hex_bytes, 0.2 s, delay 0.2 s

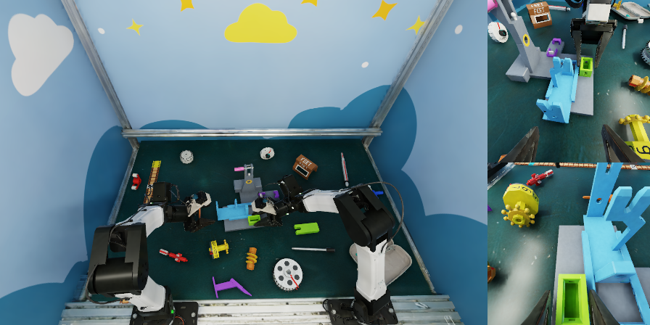R 61 870 423, -83 55 -13, -15 0 99, 41. L -113 808 415, 82 50 28, 31 2 -95, 65. Camera 906, 1 78 63, 100 -2 0

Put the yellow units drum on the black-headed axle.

8077F27318167F28108B1800800800800800800475
